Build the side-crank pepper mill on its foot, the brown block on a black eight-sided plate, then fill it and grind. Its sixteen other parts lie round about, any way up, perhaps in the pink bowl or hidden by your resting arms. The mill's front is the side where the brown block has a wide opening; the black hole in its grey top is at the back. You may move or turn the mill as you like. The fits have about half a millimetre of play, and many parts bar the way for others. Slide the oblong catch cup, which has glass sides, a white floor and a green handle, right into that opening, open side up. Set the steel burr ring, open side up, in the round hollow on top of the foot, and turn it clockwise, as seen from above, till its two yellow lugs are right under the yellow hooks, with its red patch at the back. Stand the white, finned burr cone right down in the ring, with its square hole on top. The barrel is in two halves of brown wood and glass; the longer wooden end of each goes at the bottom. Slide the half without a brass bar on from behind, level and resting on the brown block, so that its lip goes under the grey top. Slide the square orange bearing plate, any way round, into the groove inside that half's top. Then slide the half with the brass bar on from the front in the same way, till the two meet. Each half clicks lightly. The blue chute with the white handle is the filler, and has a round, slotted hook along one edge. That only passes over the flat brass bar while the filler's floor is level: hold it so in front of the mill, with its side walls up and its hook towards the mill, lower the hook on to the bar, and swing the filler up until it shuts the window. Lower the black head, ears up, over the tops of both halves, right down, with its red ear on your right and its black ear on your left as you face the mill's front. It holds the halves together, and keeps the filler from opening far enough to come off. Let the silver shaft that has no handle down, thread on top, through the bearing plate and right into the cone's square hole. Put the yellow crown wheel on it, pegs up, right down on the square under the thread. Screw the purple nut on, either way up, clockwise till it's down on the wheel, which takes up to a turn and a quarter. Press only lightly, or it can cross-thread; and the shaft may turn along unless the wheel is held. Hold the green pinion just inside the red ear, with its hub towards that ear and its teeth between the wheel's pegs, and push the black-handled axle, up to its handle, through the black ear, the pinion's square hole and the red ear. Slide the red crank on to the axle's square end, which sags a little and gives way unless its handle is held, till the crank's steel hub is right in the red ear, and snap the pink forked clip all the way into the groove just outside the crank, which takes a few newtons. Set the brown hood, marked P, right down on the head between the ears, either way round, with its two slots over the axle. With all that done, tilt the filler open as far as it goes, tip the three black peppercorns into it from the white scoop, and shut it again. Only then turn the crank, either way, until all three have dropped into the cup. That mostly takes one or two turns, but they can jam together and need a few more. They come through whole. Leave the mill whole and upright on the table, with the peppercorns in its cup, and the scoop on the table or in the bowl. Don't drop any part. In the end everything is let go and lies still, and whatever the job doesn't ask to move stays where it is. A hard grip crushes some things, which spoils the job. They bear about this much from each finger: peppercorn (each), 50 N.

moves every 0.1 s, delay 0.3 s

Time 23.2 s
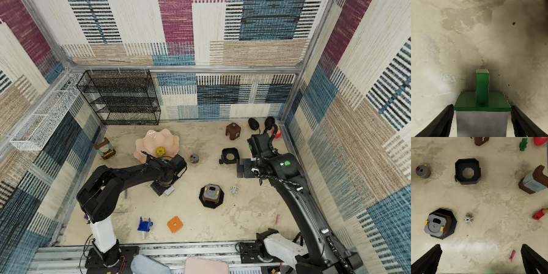C551 R542661347499585552600500503093 L444719357474593524568500574067

L500500500499500500484
L500500500499500500491
L500500500499500500490
L500500500499500500490
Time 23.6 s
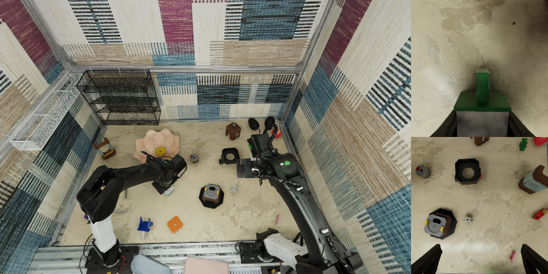C551 R542661347499585552600500503093 L444719357474593524568500574047

L500493500
L500486499
L500476499
L501467500
L501471501
L501477500502500498490
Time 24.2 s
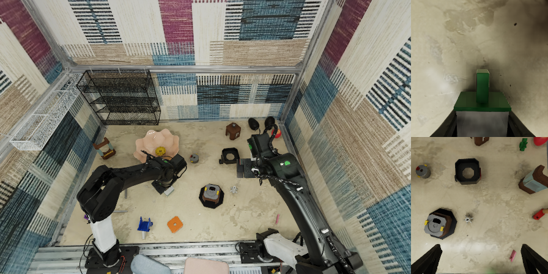C551 R542661347499585552600500503093 L443718356473593523568502574047

L500483499502500498490
L501485500503500497490
L502485502503500497490
L503485502504499497490
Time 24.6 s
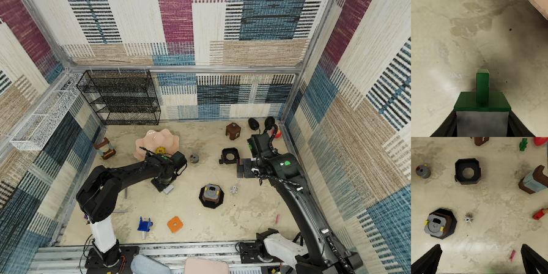C551 R542661347499585552600500503093 L443714356471593521568504573047

L503488502503499497490
L503492502502499498490
L502497502
hold
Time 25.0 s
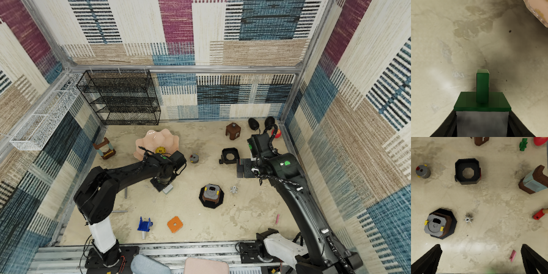C551 R542661347499585552600500503093 L443712356472593522568502573047

hold
hold
R493500502498502505460 L504496500504504500490
R487500504497503510460 L507491500508509501490
